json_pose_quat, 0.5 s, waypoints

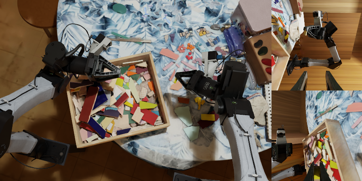R 350 -127 197, 31 81 -50, 4 -53 -85, 11. L 298 70 243, 5 -100 0, 1 0 100, 33. Camera 91 -43 984, 22 5 -97, 24 -97 0
{"right": {"position": [0.350, -0.127, 0.197], "rotation": [0.481, -0.863, 0.057, -0.147], "gripper": 0.011}, "left": {"position": [0.298, 0.070, 0.243], "rotation": [0.706, 0.708, 0.021, 0.015], "gripper": 0.033}}

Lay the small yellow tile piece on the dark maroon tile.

{"right": {"position": [0.366, -0.193, 0.169], "rotation": [0.331, -0.924, 0.022, -0.193], "gripper": 0.008}, "left": {"position": [0.301, 0.091, 0.243], "rotation": [0.706, 0.708, 0.020, 0.008], "gripper": 0.034}}
